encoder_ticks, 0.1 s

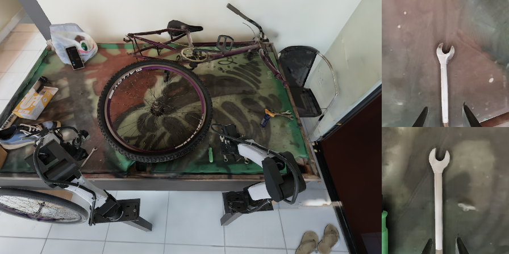R joints 17 79 36 -26 7 17, 270 -246 43, 38 0 -93, -2 -100 -1, 21. L joints 42 106 70 -49 15 68, 288 507 54, 24 -14 -96, -46 -89 2, 33. Camera -171 -30 978, 54 -3 -84, -7 -100 -1
2240,2951,2458,1753,2125,2245,21,2521,3257,2840,1491,2224,2824,33

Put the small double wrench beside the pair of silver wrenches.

2068,2891,2513,1684,2094,2174,21,2521,3257,2840,1491,2224,2824,34
